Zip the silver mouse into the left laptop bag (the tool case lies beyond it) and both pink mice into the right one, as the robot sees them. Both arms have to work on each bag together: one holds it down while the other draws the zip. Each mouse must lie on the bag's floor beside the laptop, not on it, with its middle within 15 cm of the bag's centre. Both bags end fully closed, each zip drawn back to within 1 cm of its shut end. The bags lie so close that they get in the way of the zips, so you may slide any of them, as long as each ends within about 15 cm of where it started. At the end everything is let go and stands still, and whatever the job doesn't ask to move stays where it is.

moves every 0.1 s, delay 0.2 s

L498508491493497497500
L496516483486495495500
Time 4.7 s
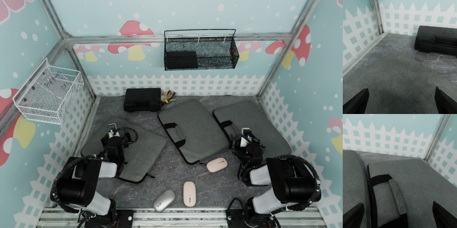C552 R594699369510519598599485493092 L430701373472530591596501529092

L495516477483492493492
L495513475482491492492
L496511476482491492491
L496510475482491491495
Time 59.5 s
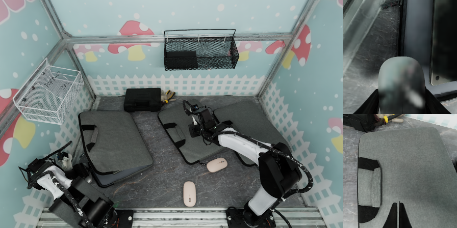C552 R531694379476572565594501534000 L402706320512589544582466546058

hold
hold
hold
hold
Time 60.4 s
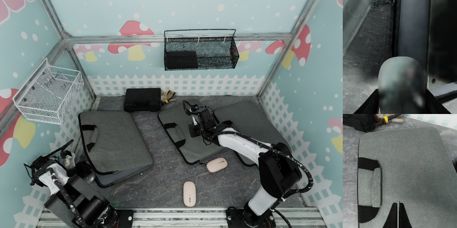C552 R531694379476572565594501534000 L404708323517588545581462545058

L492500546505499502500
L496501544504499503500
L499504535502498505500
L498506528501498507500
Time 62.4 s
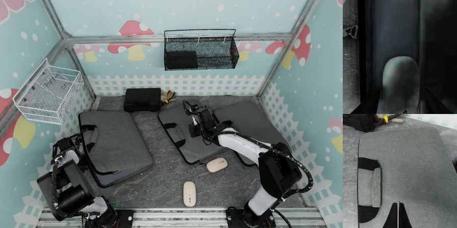C552 R531694379476572565594501534000 L407717343515589543583465543063

hold
hold
hold
hold
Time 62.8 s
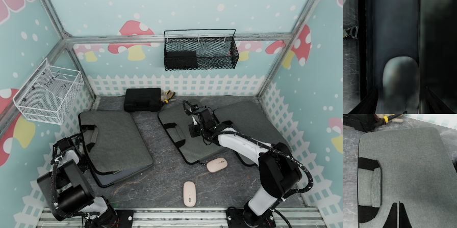C552 R531694379476572565594501534000 L407717343515589544583465543066

L500490500507500495500
L500481499513500489500
L492476489514499491500
L488476480512500494500
L490479477509501497500
L498486483505503498500
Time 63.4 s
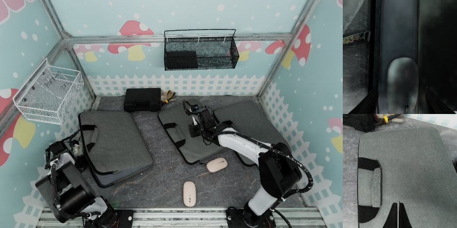C552 R531694379476572565594501534000 L404713341518583552579456543066

L500487487502504500500
L499486488500505502500
L496486488499504503500
L495487488498503503500
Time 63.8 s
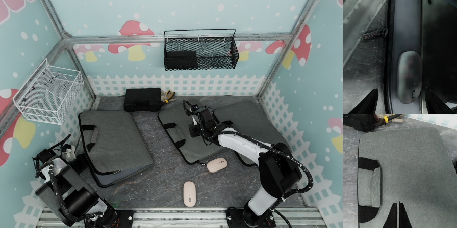C552 R531694379476572565594501534000 L400710336518582555578454542066

L497491488497502502500
L497493488497502502500
L497494488497501502500
L496493488497501503500
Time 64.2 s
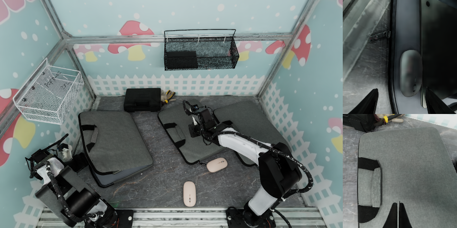C552 R531694379476572565594501534000 L398707334517582554580456541066

L496493489497501503500
L497493491498501503500
L499495493
L500496494
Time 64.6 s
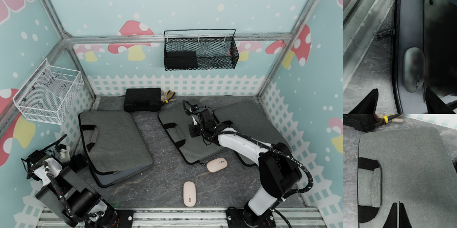C552 R531694379476572565594501534000 L397706332516584552581459542066

L500497495
L500497495
L500497496
L500497497
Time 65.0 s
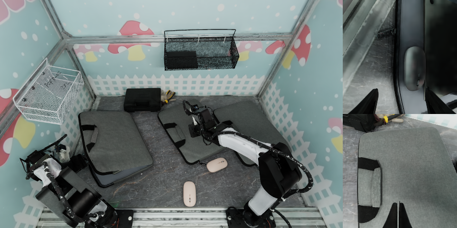C552 R531694379476572565594501534000 L397706331516584552581459542066

L500498498
hold
hold
hold
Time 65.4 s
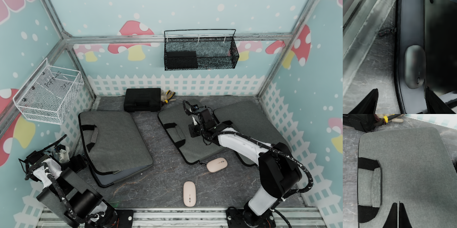C552 R531694379476572565594501534000 L397705330515585551582460542066

hold
hold
R500500499500500500490 L504487494499502501486
R500500500 L509474488497504501486
L512463483496506502492
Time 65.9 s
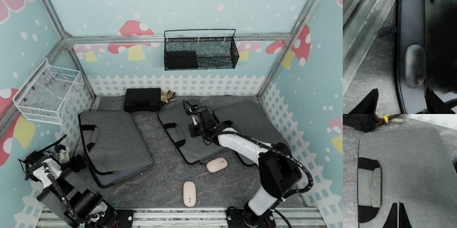C552 R531694379476572565594501534000 L397705330515585551582460542063

L514471483496506500500
L517475481495505498483
L519475479494505497483
L519468478494505499491
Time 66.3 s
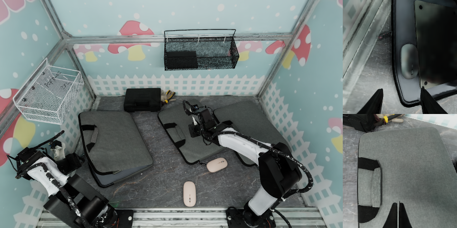C552 R531694379476572565594501534000 L397693327512586550586465538048

L516473482495505499500
L516473487496506502481
L516472490496507505481
L515468493497507508490
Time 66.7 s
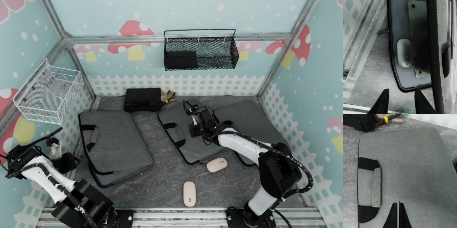C552 R531694379476572565594501534000 L400683323511587548588469536036

L524478503497506509493
L534492511496504507493
L532503512495501504500
L528507513496501504500
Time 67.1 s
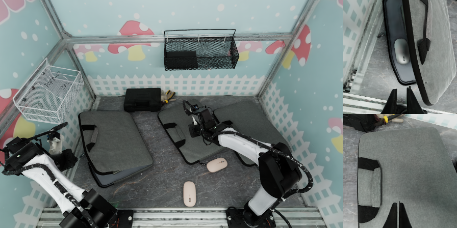C552 R531694379476572565594501534000 L406671322505588546594480527012

L526509516497503505500
L525510518498505506500
L523519515498508506490
L519529511498509506490
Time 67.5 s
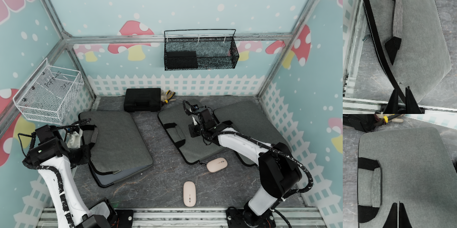C552 R531694379476572565594501534000 L417671325505590544597486518010

L512528508498506504500
L500531506500508505500
L489535505502510506500
L486544502502514506500
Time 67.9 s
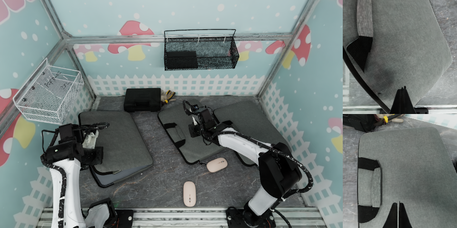C552 R531694379476572565594501534000 L427677327506592540600492504000

L484544505504515507500
L485542511507516507500
L487534514509514506500
L489535512508510504500
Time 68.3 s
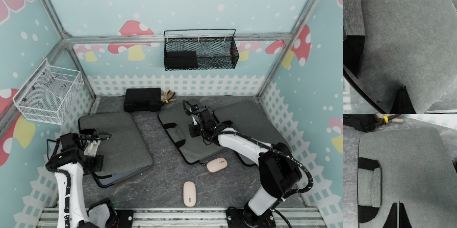C552 R531694379476572565594501534000 L422691325505593538600497495000

L490537509506506502500
L493534506504504501500
R487503492498494497500 L497531505503503500500
R474506483496488495500 L500529504502503499500
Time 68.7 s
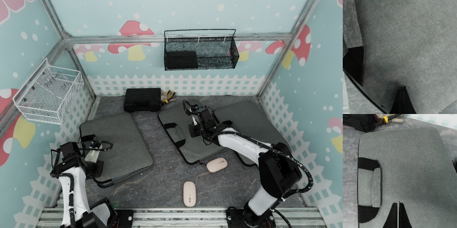C552 R531694379476572565594501534000 L419703325504592540599501487000

R469507480494486494500 L502528502501502498500
R464509476493483493500 L503526499499501497500
R464510474491482492500 L504524497498500497500
R468511475491483492500 L505521496498500497500
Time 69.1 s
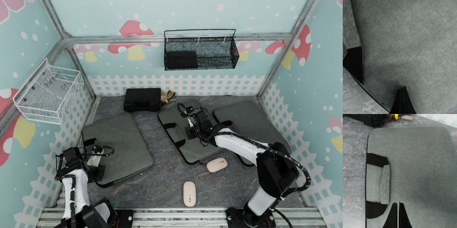C552 R525695375473574562591499541000 L418711324504592539599501486000

R466511474491482492500 L506518494497500497500
R465512472491481492500 L506515493496500497500
R469511474491483493500 L507516491495500496500
R467511473491482493500 L505505494495503499500
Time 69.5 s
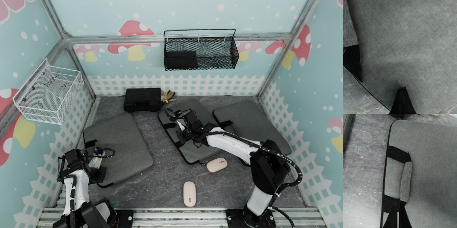C552 R514697370469579553583496555000 L418715324505592538599500486000

R466511472491482492500 L504493497496506501500
R469510474491483493500 L503487499496507503500
R469510472491483493500 L492482508497510506514
R471511471491483492500 L483481515497513509508
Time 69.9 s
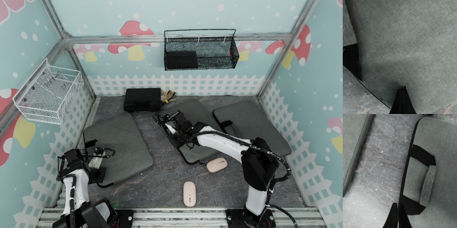C552 R502698364466583543573495568000 L418714323505593536599501484000

R471511472491483492500 L478484518497513510505
R471511472491483492500 L473491520497514511506
R474511472491484492500 L469498520498514511510
R474511473491484492500 L464502522498514511506
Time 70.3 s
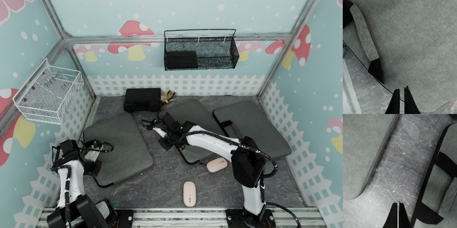C552 R491699358464587534562495578000 L413706329501594535596509472009

R482510476492487493500 L470502520499512510500
R482510477492487494500 L469500523500513510510
R482510476492487493500 L467499525501513511510
R478510477492487494500 L463501527501513511505
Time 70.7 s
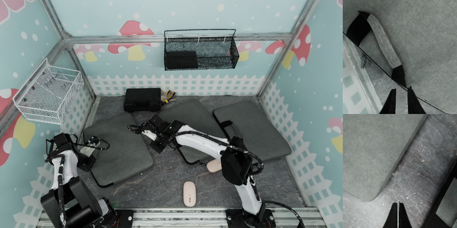C552 R482700354464590526551496586000 L404706335497594533590516460019

R482510477493488494500 L469502522501511510500
R488511478493490494500 L473502520501510508510
R492510481494491494500 L477502518500508507510
R493508484494493495500 L479503517500506506506
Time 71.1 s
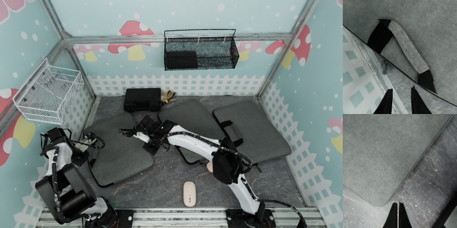C552 R474701351464591520543497590000 L395705341493594534584524451026

R494508485495493496500 L482504514500505505500
R495508485495494496500 L485504511500504504500
R497508486495494496500 L487504510500503503500
R496508487495494497500 L488504509500503502500
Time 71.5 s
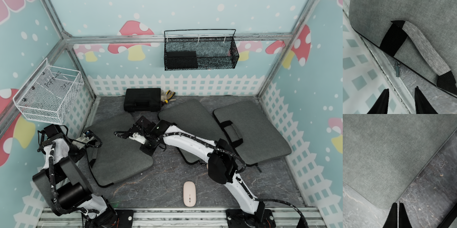C552 R471701349465592517539498592000 L388705346489593535578529445036

R497508487495495497500 L489505509500502502500
R497508487495495497500 L490505508500502502500
R496508486495495497500 L491505508
R497508487495495497500 L492505507
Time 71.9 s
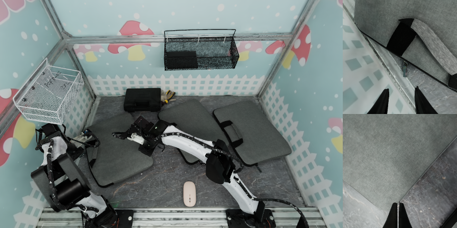C552 R469701348465592516536498593000 L385705348488593535576531443036

R500508487495496497500 L494505505
R501508488496496497500 L496506504
R502508489496497497500 L497506503
R502508489496497497500 L497506503
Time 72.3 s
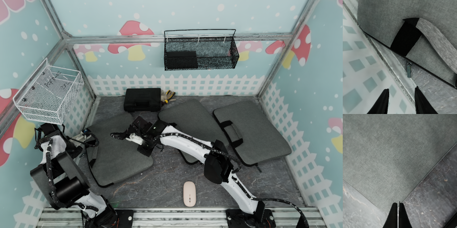C552 R468701348465593515535498594000 L384704349487593535575532442036

R502508489496497497500 L497506503
R501507490496497497500 L498505503
R501506493497498498500 L499502502
R501503497
